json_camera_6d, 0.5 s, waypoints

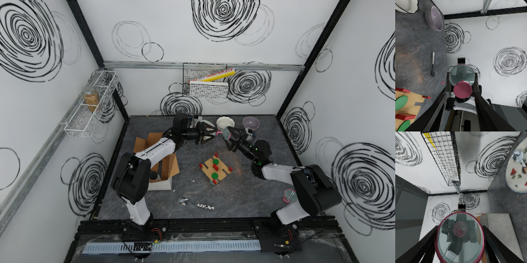R 151 7 823, -70 -62 35, -19 63 75, 70. L 79 8 810, 96 -2 28, 21 -64 -74, 51. Camera 884, 2 -64 -77
{"right": {"position": [0.151, 0.007, 0.823], "rotation": [0.687, -0.457, 0.565, -0.195, 0.633, 0.749], "gripper": 0.070}, "left": {"position": [0.079, 0.008, 0.810], "rotation": [-0.199, -0.766, 0.611, 0.205, -0.642, -0.739], "gripper": 0.051}}

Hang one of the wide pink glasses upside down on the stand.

{"right": {"position": [0.151, 0.007, 0.823], "rotation": [0.682, -0.459, 0.569, -0.198, 0.633, 0.748], "gripper": 0.065}, "left": {"position": [0.088, -0.001, 0.811], "rotation": [-0.218, -0.774, 0.594, 0.194, -0.631, -0.751], "gripper": 0.050}}
